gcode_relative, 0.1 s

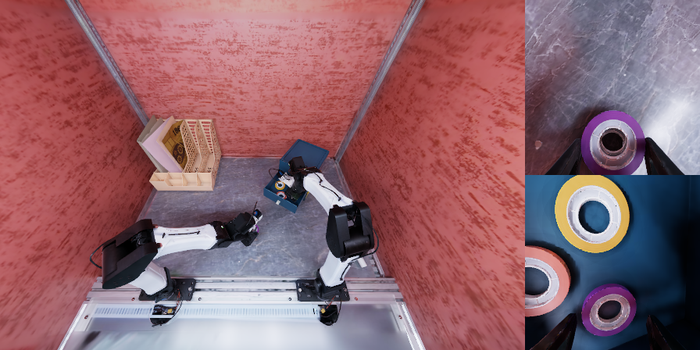R 399 -230 111, 33 -3 -94, 70 -66 27, 63. L 227 -17 39, 40 -39 -83, -69 -72 0, 53. Camera -53 -61 797, 63 0 -77, 0 -100 1

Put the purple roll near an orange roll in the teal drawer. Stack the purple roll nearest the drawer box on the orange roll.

T1 G91 G1 X-1.5 Y-1.3 Z7.1 A0.3 B-1.8 C0.0 S63.2
T2 G91 G1 X0.1 Y-0.6 Z0.4 A0.1 B0.1 C-0.2 S82.7
